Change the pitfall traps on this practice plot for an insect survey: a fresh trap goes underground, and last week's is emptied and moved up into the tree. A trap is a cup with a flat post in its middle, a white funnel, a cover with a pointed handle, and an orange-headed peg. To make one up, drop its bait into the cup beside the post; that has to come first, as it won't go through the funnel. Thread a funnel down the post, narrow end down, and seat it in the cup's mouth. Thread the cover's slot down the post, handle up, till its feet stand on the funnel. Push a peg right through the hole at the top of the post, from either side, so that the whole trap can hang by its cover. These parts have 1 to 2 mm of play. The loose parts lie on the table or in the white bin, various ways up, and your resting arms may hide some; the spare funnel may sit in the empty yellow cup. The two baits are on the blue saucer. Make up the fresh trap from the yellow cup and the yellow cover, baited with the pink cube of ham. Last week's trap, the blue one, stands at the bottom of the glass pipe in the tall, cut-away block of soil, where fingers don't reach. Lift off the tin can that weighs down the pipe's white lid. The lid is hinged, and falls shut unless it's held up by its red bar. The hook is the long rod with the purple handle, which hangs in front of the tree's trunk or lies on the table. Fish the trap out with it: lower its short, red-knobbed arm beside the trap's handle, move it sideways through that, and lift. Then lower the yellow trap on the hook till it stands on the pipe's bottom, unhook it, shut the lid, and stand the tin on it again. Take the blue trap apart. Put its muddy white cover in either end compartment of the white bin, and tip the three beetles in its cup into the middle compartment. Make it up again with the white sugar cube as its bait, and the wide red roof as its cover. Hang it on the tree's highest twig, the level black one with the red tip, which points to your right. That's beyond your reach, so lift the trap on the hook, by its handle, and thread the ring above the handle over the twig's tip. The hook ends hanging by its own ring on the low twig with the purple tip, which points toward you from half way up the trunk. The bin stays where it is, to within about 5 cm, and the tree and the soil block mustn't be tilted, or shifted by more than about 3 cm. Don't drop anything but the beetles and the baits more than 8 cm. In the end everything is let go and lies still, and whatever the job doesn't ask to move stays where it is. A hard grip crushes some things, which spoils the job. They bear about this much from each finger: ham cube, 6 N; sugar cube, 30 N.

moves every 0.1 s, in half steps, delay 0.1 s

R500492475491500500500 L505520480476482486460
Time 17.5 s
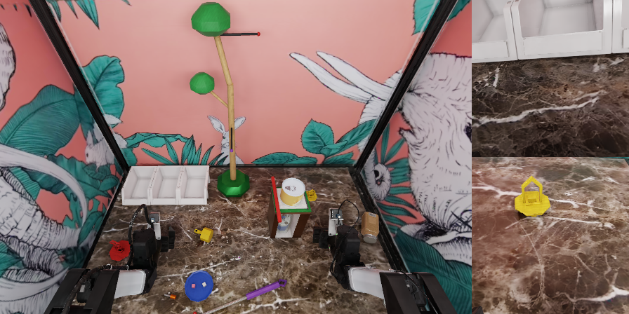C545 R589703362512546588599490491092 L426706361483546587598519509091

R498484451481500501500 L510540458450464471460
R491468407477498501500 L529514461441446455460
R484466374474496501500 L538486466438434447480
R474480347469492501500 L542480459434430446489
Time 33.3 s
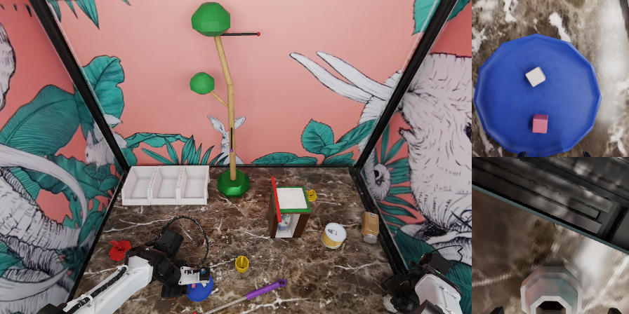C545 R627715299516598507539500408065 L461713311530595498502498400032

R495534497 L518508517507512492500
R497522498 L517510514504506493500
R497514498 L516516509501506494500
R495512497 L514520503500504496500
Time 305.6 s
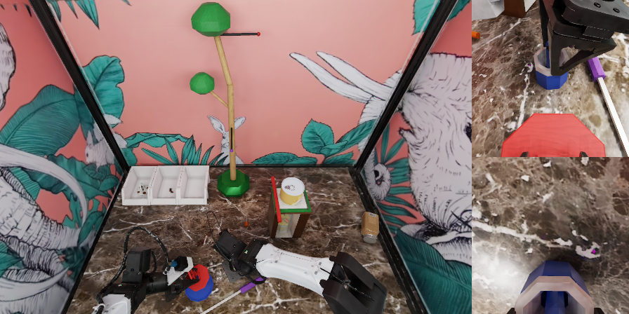C545 R500711327483595528586500551045 L470700316584547529533499406029

R500502500498500499514
R497490501
R507452495498500499500
R519424488495500493500
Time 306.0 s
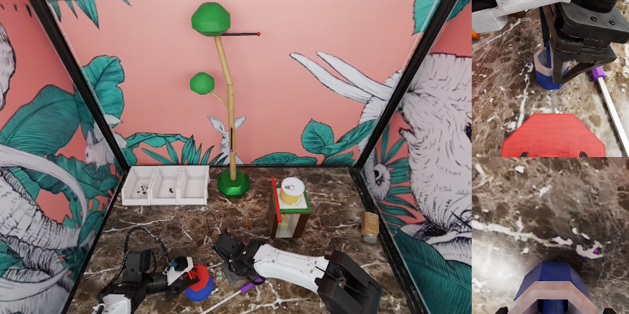C545 R501714326486595527586499551059 L470700316584547529533499406029

R506374513506506501500
R497338537520514509500
R505346593548536520500
R521372636570556523500
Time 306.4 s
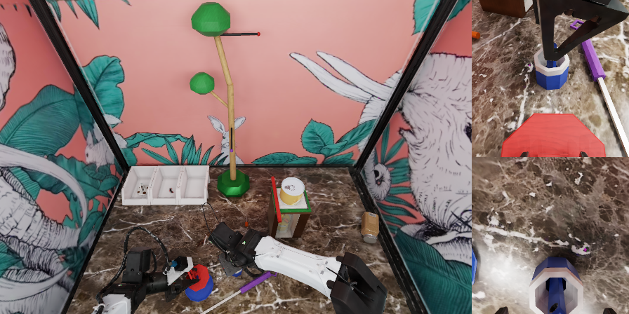C545 R498698330484594531588499548059 L470700316584547529533499406029

R537432661578568528500
R535472674583574536500
R543538639570562531500
R541580611558552524500
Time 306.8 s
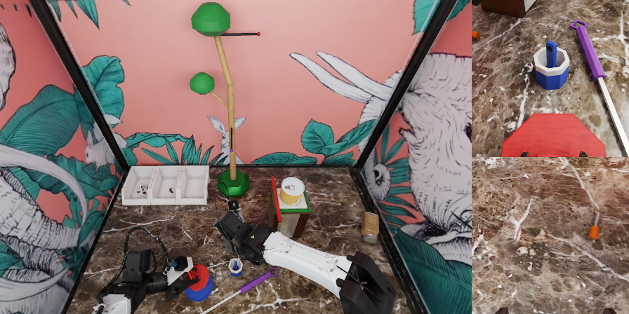C545 R503692351488576564598498521059 L470700316584547529533499406029

R540608571538538510500
R538610542526528503500
R521552528520518505500
R508504523518512508500
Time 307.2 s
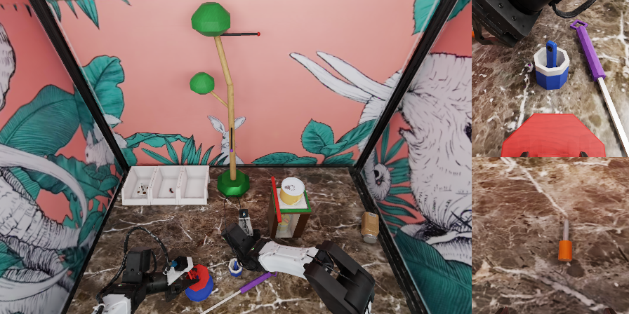C545 R510713358500568573600496504059 L470700316584547529533499406029

R501474523517508510500
R503474520514508508500
R506480513510506506500
R510484510508506502500
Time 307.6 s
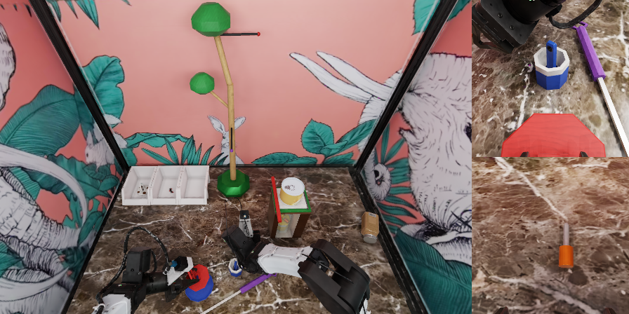C545 R510714360499564577600499503059 L470700316584547529533499406029

R509488508506506501500
R507490504
R504492500
R503494499
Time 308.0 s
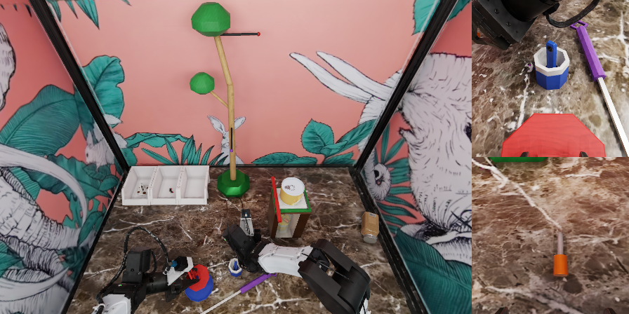C545 R511712362501562578600499500059 L470700316584547529533499406029

R501496498
R498494499
R497492501
R497494501
R497494501
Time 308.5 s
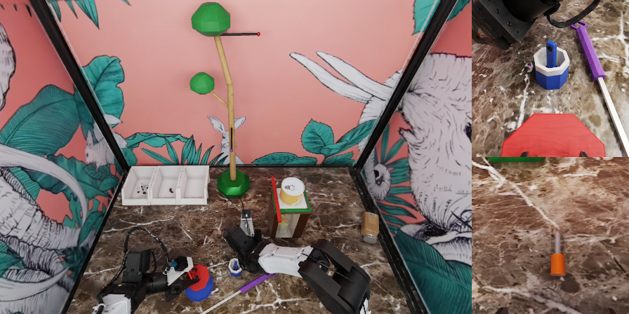C545 R511712361501562578600499499059 L470700316584547529533499406029

hold
hold
hold
hold
R500508516500498500468
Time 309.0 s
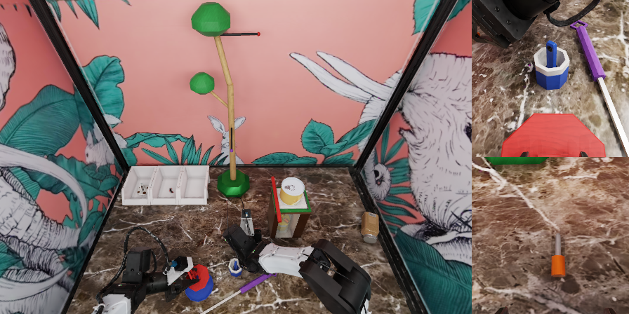C545 R511712361501562579600499499059 L470700316584547529533499406029

R500516528502498501468
R501518531501498503483
R494526531
R488534525498494499500
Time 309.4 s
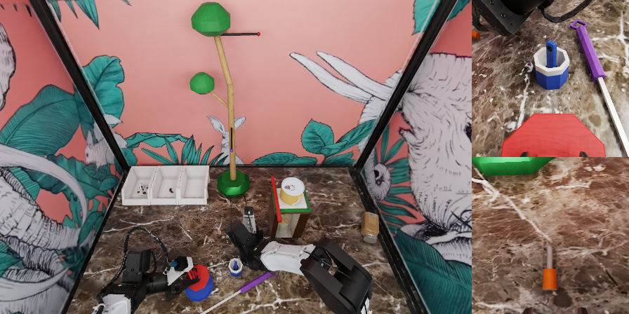C545 R513711364502560580600500497028 L470700316584547529533499406029

R484540523497494498500
R487538518497494498500
R488534516497494498500
R488532516497494498500
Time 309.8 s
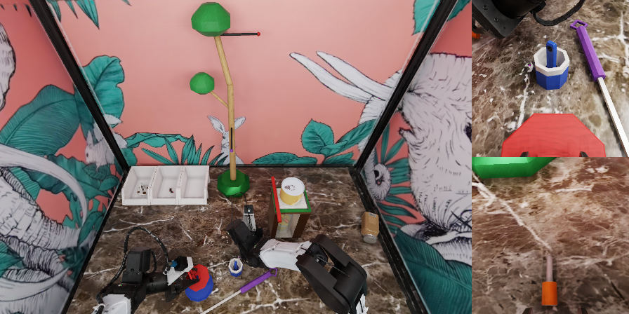C545 R513713367502560580600501497027 L470700316584547529533499406029

R487534518497494498500
R489536519497494498500
R489536515497494498500
R490532510497494498500
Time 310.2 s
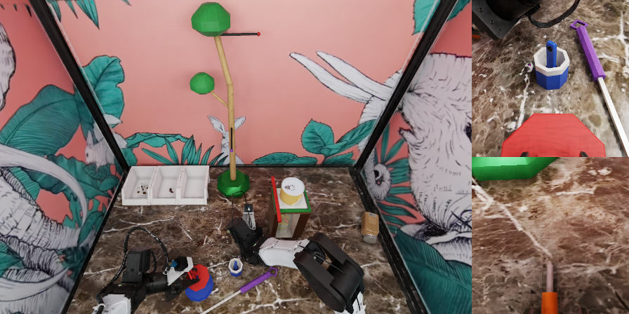C545 R513714369502560580600501497027 L470700316584547529533499406029

R487528506497494498500
R487526506497494498500
R488526505497496498500
R492524502
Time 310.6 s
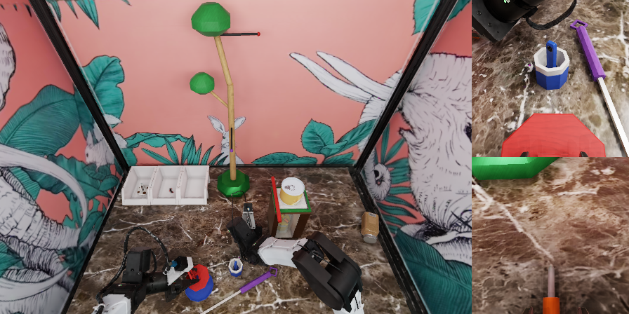C545 R512716370501560580600500498027 L470700316584547529533499406029

R496516500
R497504501
hold
hold
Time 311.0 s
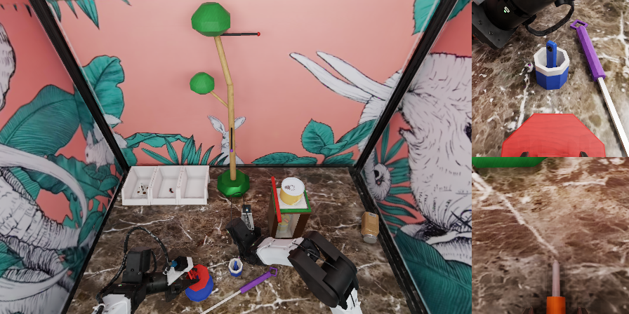C545 R512718370501561579600500499027 L470700316584547529533499406029

hold
hold
R500500500500500500473
R500500500500500500473
R500500500500500500490
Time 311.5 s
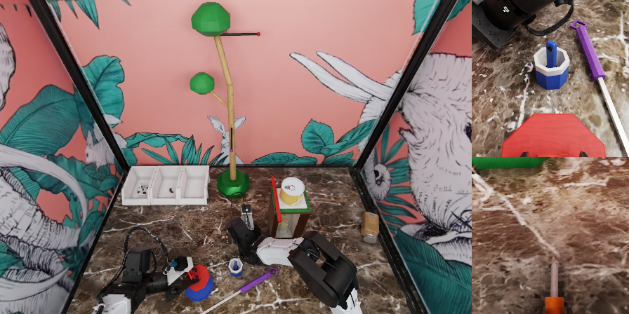C545 R511718371501561579600500500011 L470700316584547529533499406029

R500500500500500500490
R500500500500500500490
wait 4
R498478478500494500490 L517490503496510507490
R494454458498490499490 L533478503493520512490
R489438430492466502490 L557456509493538521490
R484422410485444505490 L571440513497550526490
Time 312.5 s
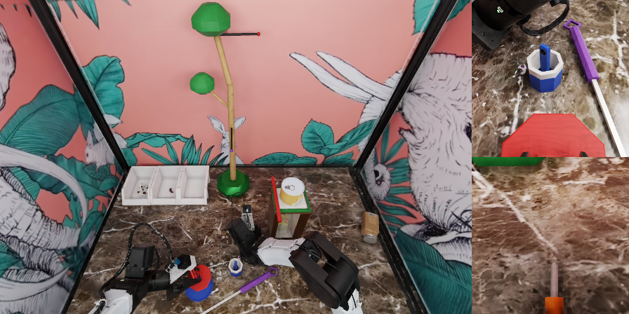C545 R512718370500562579600499500011 L472699316584549525530497405029

R489418390494416510490 L588450520502562529490
R496426378506398513490 L597470520506570531490
R520452355513390514490 L604500531505568528490
R531460348517390514490 L605518539507562525490
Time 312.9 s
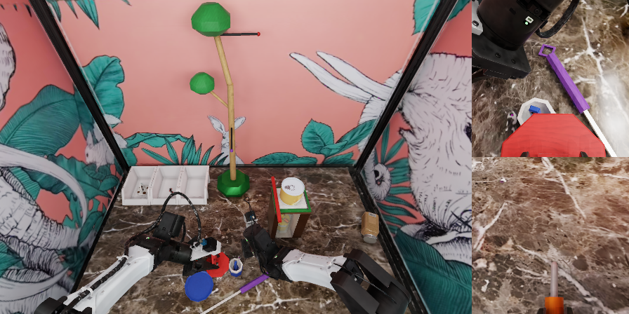C545 R512707354473564572595504532011 L487688322582558500500500400029

R529450339522390522490 L571540524504544518490
R522438335525386528490 L540552507501528514490
R526436356528400527490 L509540492500514509490
R534446375526414524490 L503522495502508505490
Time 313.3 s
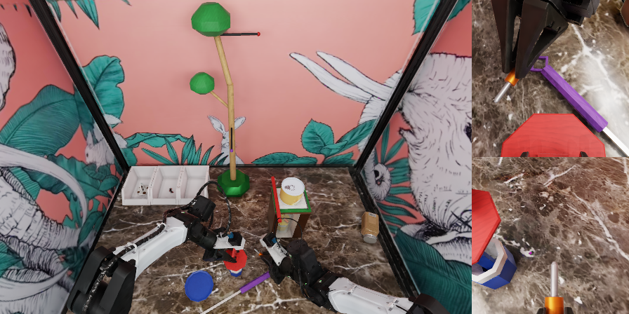C545 R523702332438558553569508572011 L502693327573565480474500404029

R500474415522430517490 L504508498501506503490
R465496448516440512490 L504506498501506503490
R456510464508456507490 L504506498
R468500475508472507490 L504506498
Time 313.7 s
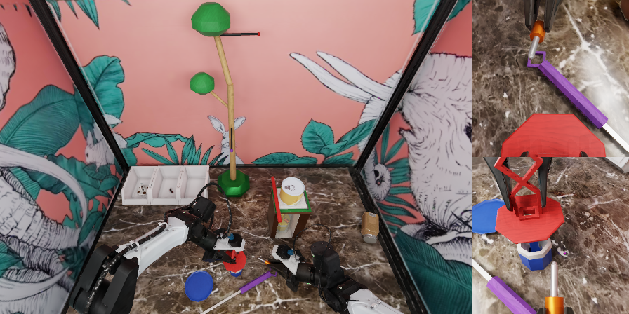C545 R526696322418545535540503591011 L501695327572566479472500404029

R479470484513482510490 L504504500
R485470489511488509490 L504502500
R488476489508490507490
R490478490508492507490
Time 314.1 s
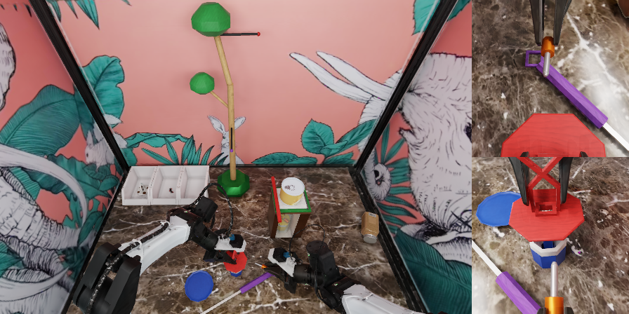C545 R524697320415544530534502594011 L502695327571567478470500405029

R491482492506494506490
R494490494502496504490
R498498496
hold
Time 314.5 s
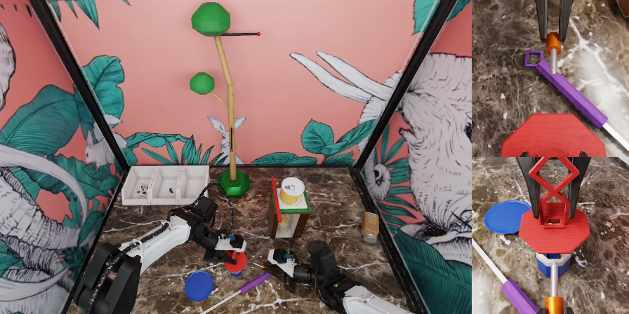C545 R523694320413540529531500595011 L502695327571567477470500405029

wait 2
L502504501
L502508501501500498490
L500512500
L501516498501502498490
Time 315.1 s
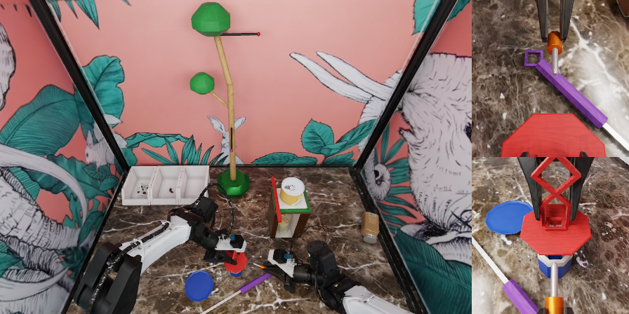C545 R523694319413540528531500595011 L502696327571567477470499405029

L499516497
L498516495
L498510495
L498508495
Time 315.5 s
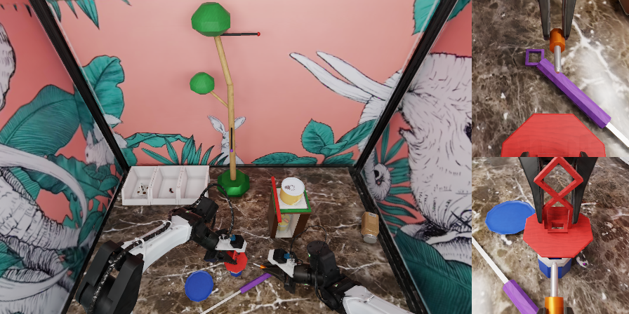C545 R523694319413540528531500595011 L502697327571567477469500405029

L498508495
L498508495
L498506495
L499502497
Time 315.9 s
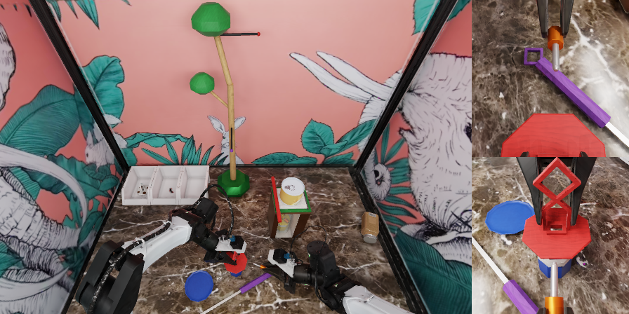C545 R523694319413540528531500595011 L502697327570567477469500405029

hold
hold
hold
hold
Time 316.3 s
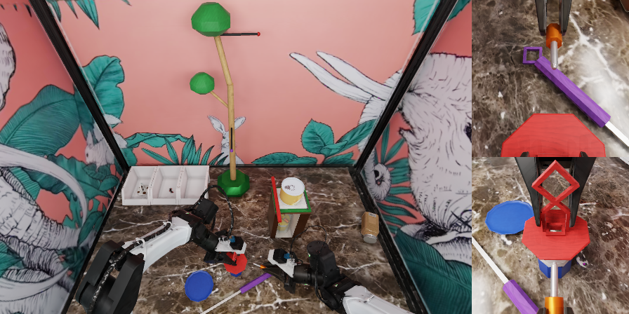C545 R523694319413540528531500595011 L502698327570567477469500405029

L501502498
L503506499
L503508499
L504510500
L503512499
L502516497
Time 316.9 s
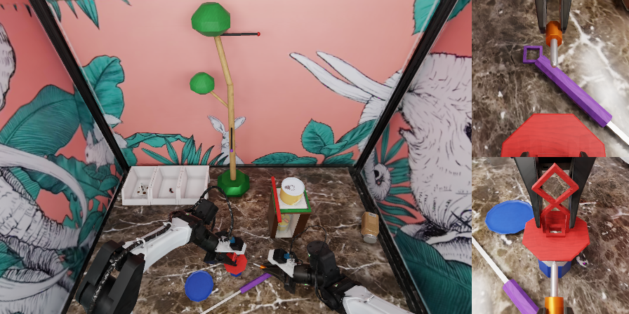C545 R523694319413540528531500595011 L502699327571567478469501405029

L502512497
L502510497
L503506499
L503504499
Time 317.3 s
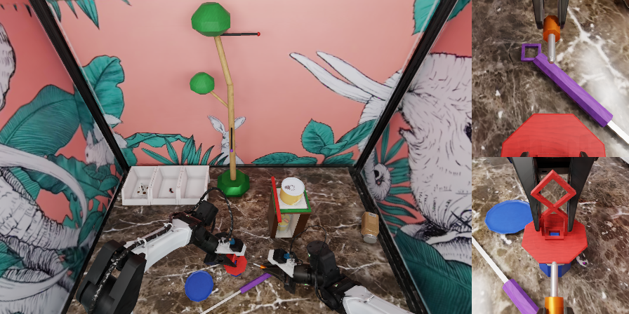C545 R523695319413540528531500595011 L502700326571567478469501405029

L503504499
L503504499
hold
hold
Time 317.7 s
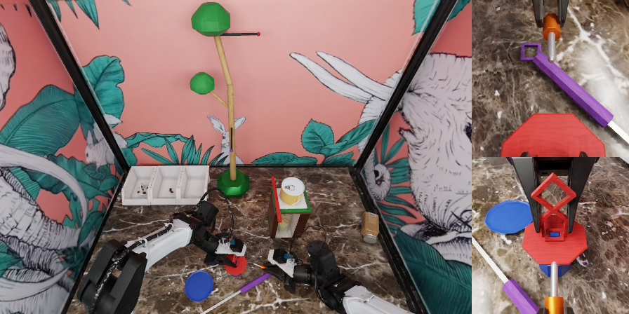C545 R523695319413540528531500595011 L502701326571567477469501405029

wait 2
L500504500
L500510500
L499514502
L497520501
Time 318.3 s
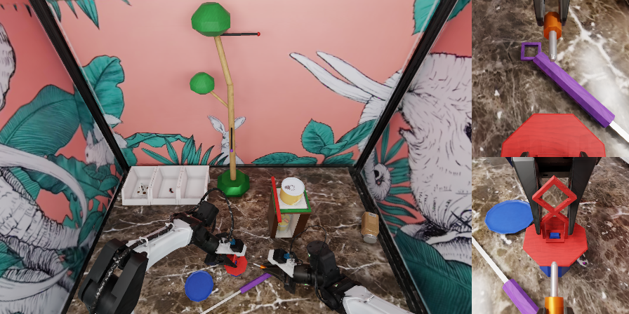C545 R523695319413540528531500595011 L502701327571567477469501405029

L497516501
L497510501
hold
hold
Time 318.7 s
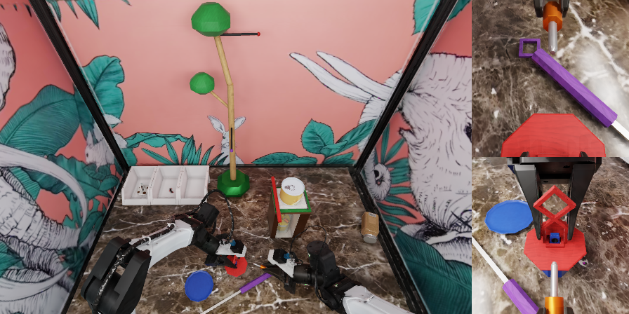C545 R523695319413540528531500595011 L502703327571567477469500405029

L497502501
L497502501
L496502500
hold
hold
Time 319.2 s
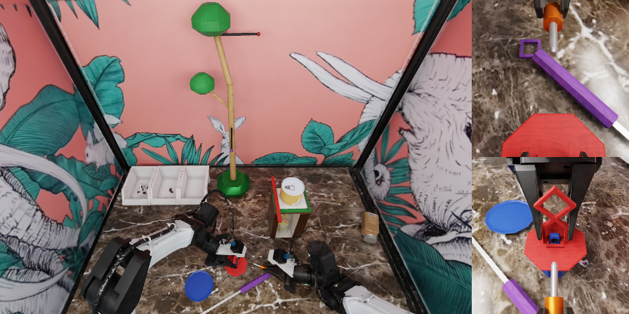C545 R523695319413540528531500595011 L502703327571566477469500405029

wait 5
L499502497499500502530
L499502497499500502530
R514532492486504469490 L498502499499500502526
R529562485471510438490
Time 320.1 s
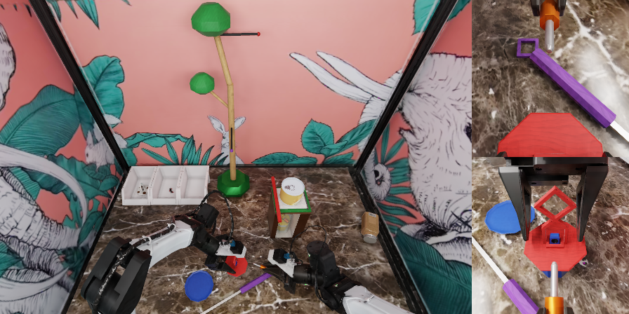C545 R523695319414542528531500595011 L502704326571566476469500405058

R511540493476506433490 L478480502499502502500
R496518502483500440490 L458464501499506502500
R502518501489498459490 L452446512499506486500
R513528498491500472490 L457432519501506470500
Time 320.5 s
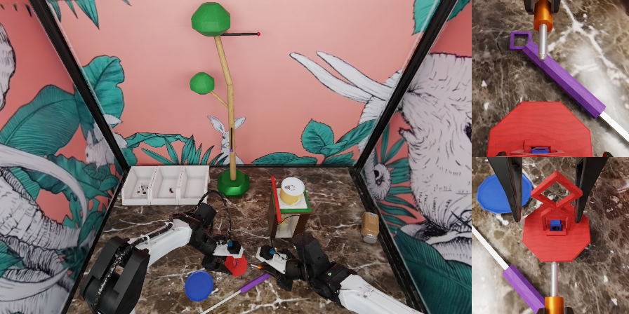C545 R520695320426563525532499595011 L498703326570567474468497405058

R521534491490502481490 L466444515497508445500
R514526492494500487490 L475456511493508427500
R506518497498498492490 L481482510485504434500
R503512499498498495490 L485496510480498447500
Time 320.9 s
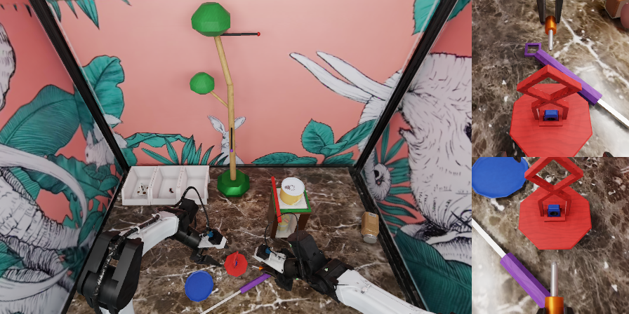C545 R522698319432569524533500594011 L491699330582550472468500405058

R501508498 L496484507488498464500
L503472506498500476500
L507468504503500483500
L506472506501500489500
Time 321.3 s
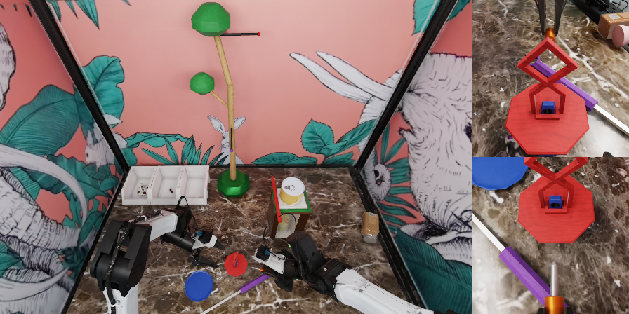C545 R523699319434571523533500594011 L489701330588535469468498405058

L504480505499498493500
L504482505498498495500
L502486504
L502488504
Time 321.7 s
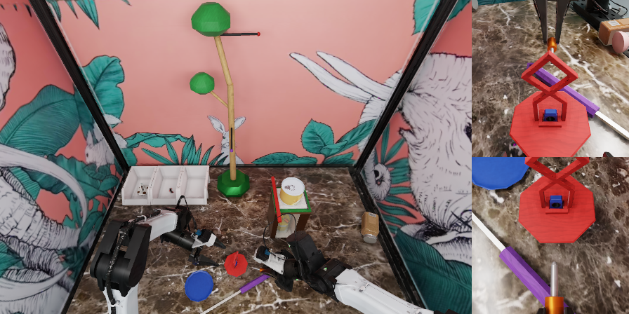C545 R523699319434571523532500595011 L490699330590532470468500405058

L501492503
L499496502
hold
hold
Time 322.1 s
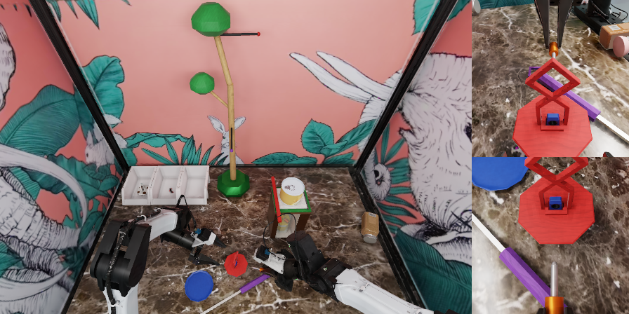C545 R522699319433571523532500595011 L490698331590531470468500405058

hold
R493500505 L517504498
R485502510 L534510496503498499500
R480504511 L546514492
R479502513 L551512487
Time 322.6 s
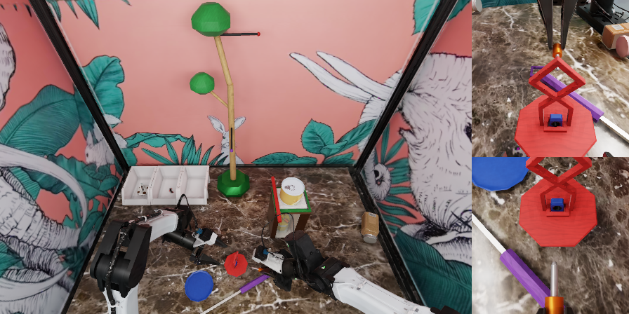C545 R522699319434572522532501595011 L491699331590531471469499405058

R486498513503504502490 L538506498
R485496514504504505490 L529504505505498496500
R482496515504504505490 L528504504
R485498514502504504490 L522502498
